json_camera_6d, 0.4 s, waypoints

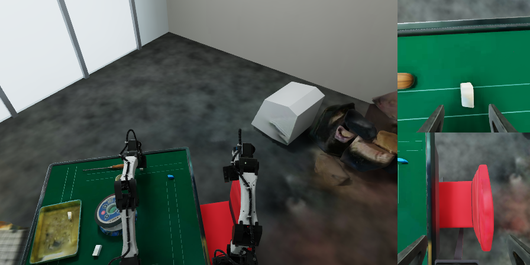R 174 196 1251, -7 30 95, 99 -9 10, 94. L -349 188 1610, -3 27 96, 99 -9 5, 53. Camera 1328, 0 -71 -71
{"right": {"position": [0.174, 0.196, 1.251], "rotation": [-0.113, -0.951, 0.288, 0.991, -0.088, 0.099], "gripper": 0.094}, "left": {"position": [-0.349, 0.188, 1.610], "rotation": [-0.103, -0.960, 0.262, 0.994, -0.091, 0.055], "gripper": 0.053}}

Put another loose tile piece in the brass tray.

{"right": {"position": [0.174, 0.196, 1.251], "rotation": [-0.113, -0.951, 0.288, 0.991, -0.087, 0.099], "gripper": 0.094}, "left": {"position": [-0.345, 0.205, 1.637], "rotation": [-0.124, -0.961, 0.246, 0.991, -0.108, 0.076], "gripper": 0.054}}
